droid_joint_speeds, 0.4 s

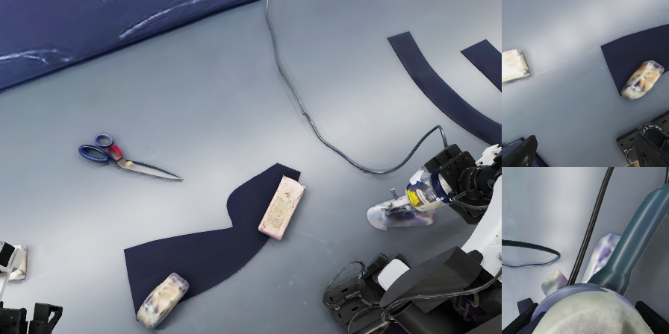R joints -70 69 58 -68 -15 10, 118 -423 143, 30 -8 -95, -94 -20 -28, 91. L joints 38 79 84 -88 16 67, 215 338 223, 25 -16 -95, -50 -87 1, 94. Camera 66 25 801, 35 -16 -92, -42 -91 0

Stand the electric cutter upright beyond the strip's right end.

[0.01, -0.01, 0.00, 0.00, 0.00, 0.00, 0.02, 0.00, 0.00, 0.00, 0.00, 0.00, 0.00, 0.00]
